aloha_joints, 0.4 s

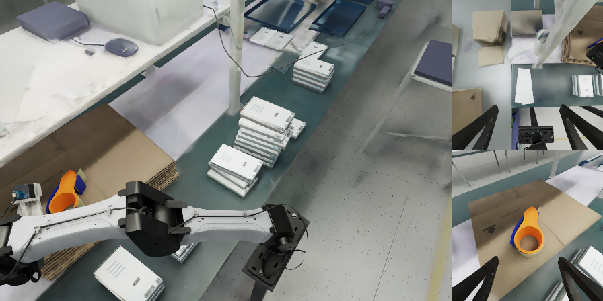R joints 47 155 149 -81 57 87, 458 -33 210, 63 -55 -55, -66 -75 -1, 93. L joints 13 76 98 -83 7 12, 275 357 422, 50 -2 -87, -2 -100 1, 94. Camera -44 -4 834, 35 -53 -77, -82 -57 1
[0.230, 1.326, 1.716, -1.455, 0.130, 0.209, 1.00, 0.818, 2.702, 2.599, -1.412, 0.998, 1.514, 0.99]

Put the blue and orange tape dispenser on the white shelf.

[0.230, 1.326, 1.716, -1.455, 0.130, 0.209, 1.00, 0.762, 2.666, 2.439, -1.198, 0.988, 1.408, 1.00]
